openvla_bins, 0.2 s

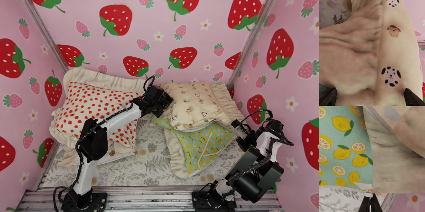R 418 181 826, -12 17 98, 82 -54 20, 4. L 43 -5 906, 52 -2 86, 59 -72 -37, 93. Camera 876, 0 -63 -78

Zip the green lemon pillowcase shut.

128 128 128 128 128 128 0 128 128 128 128 128 128 251
